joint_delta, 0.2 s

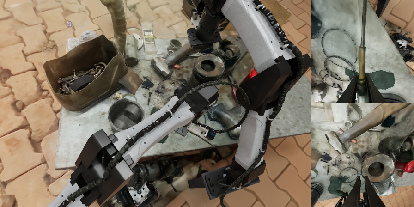R joints 8 127 138 -91 13 12, 449 -289 209, 19 -20 -96, -10 -98 18, 12. L joints -66 147 139 -70 0 70, 226 -180 56, 9 -19 -98, -70 69 -20, 22. Camera 53 46 623, 43 -24 -87, -27 -96 13

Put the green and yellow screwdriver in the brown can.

R500500500500500500499 L509411473466490449478
